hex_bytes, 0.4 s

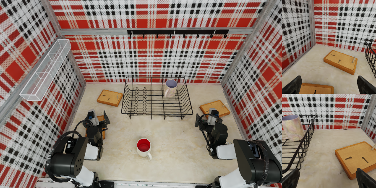R 372 768 463, 5 21 98, 100 2 -5, 94. L -286 740 466, -23 5 97, 97 -6 23, 94. Camera 887, -2 77 64, 100 2 0

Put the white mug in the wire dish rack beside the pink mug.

8008008008008008000007679C87D073B6D573D000
